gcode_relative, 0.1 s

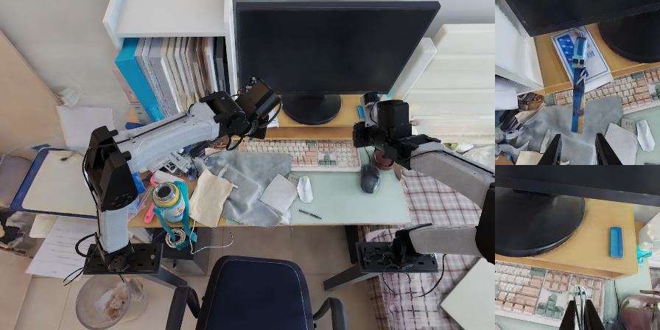R 361 -308 186, 74 10 -67, 15 -99 1, 11. L 336 18 245, 59 -16 -79, -25 -97 0, 33. Camera -153 28 895, 48 1 -88, 0 -100 -1

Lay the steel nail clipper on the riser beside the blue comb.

T1 G91 G1 X10.1 Y-2.8 Z-1.0 A0.1 B0.2 C-0.9 S7.4
T2 G91 G1 X0.0 Y0.0 Z0.0 A0.0 B0.0 C0.0 S33.6
